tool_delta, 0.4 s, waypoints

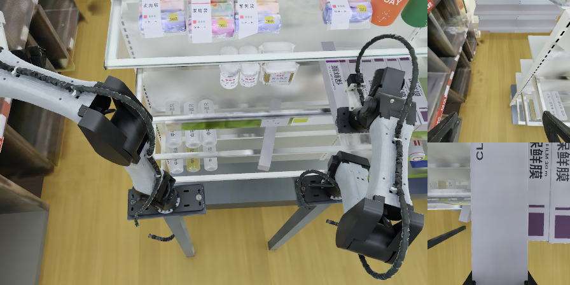R 357 762 437, -1 91 42, 100 -1 5, 35. L -426 556 490, -7 54 84, 100 0 9, 93. Camera 1132, 0 90 44, 100 0 0

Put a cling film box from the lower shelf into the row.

R524497538502510501465 L500500500
